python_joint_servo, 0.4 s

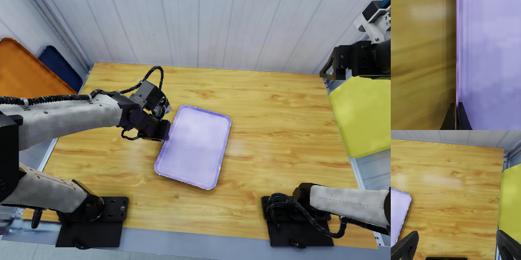R joints -13 78 97 -83 -7 -12, 279 -355 299, 45 1 -89, 1 -100 -1, 94. L joints -34 92 49 -32 14 -21, 235 105 30, 7 -34 -94, -26 -91 31, 4. Camera -33 0 615, 45 0 -89, 0 -100 0
right.servo_j([-0.230, 1.359, 1.696, -1.452, -0.116, -0.213])
right.gripper.move(0.094)
left.servo_j([-0.587, 1.608, 0.849, -0.556, 0.247, -0.367])
left.gripper.move(0.004)

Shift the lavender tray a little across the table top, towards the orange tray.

left.servo_j([-0.596, 1.597, 0.796, -0.435, 0.200, -0.459])
left.gripper.move(0.000)
